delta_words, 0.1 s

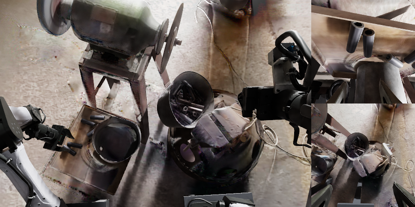R 256 499 193, -4 86 51, 100 1 7, 92. L -342 1008 166, 45 88 -15, 24 4 97, 48. Camera 1099, 2 94 33, 100 -2 0

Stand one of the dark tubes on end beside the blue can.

L left 7 down 32 away 6 tipaway 1 ccw 3 tipright 2
